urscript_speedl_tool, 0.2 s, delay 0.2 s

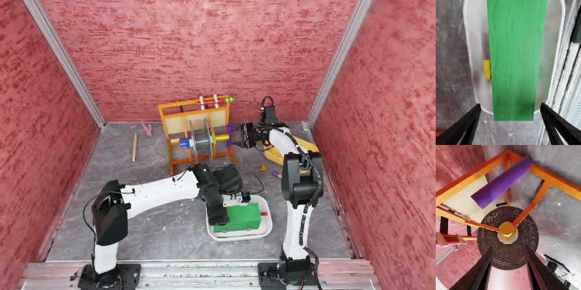R 70 721 633, -78 53 33, 16 68 -71, 49. L 13 769 319, 21 98 1, 10 -1 -99, 92. Camera 883, 0 77 63, 100 0 0

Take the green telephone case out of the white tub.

speedl(in_tool([0.000, 0.000, 0.000, 0.00, 0.00, 0.00]), a=5) # right
rq_move(117) # right
speedl(in_tool([0.002, 0.003, 0.031, 0.01, 0.03, 0.02]), a=5) # left
rq_move(1) # left
